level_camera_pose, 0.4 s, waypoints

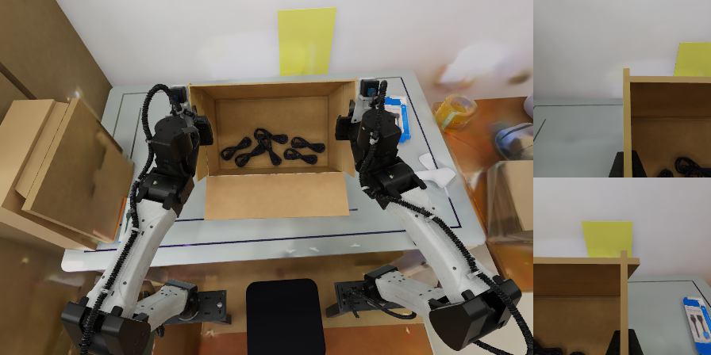R 195 526 486, 0 16 99, 100 -3 0, 4. L -190 526 474, -4 17 98, 100 0 4, 4. Camera 895, -2 88 48, 100 2 0
R549631371500516599600497500004 L452631369496517598600500504004

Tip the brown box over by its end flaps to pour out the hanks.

R549619368499490599600497501000 L452620364495492600600500505000
